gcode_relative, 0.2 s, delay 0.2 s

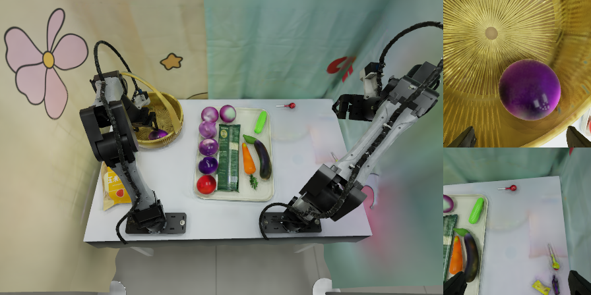R 251 -358 332, 61 7 -79, 0 -100 -9, 93. L 331 290 103, -1 -30 -95, -15 -94 30, 82. Camera -199 30 902, 49 -2 -87, -1 -100 2

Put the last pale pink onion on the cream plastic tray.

T1 G91 G1 X0.0 Y0.0 Z0.0 A0.0 B0.0 C0.0 S93.2
T2 G91 G1 X1.3 Y-8.7 Z-20.0 A-0.2 B0.0 C0.6 S87.4
